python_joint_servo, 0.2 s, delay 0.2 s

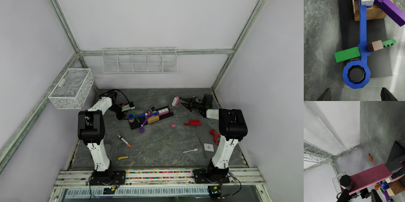R joints -4 115 61 30 -56 89, 488 -199 132, 57 79 -23, -40 2 -91, 30. L joints 1 112 84 -53 28 74, 396 229 88, 13 -48 -87, -97 -26 0, 66. Camera -114 58 871, 64 -2 -77, -2 -100 1
right.servo_j([-0.061, 2.007, 1.070, 0.516, -0.980, 1.561])
right.gripper.move(0.030)
left.servo_j([0.010, 1.960, 1.468, -0.929, 0.496, 1.292])
left.gripper.move(0.066)

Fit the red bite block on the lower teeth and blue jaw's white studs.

right.servo_j([-0.065, 1.989, 1.076, 0.552, -0.997, 1.553])
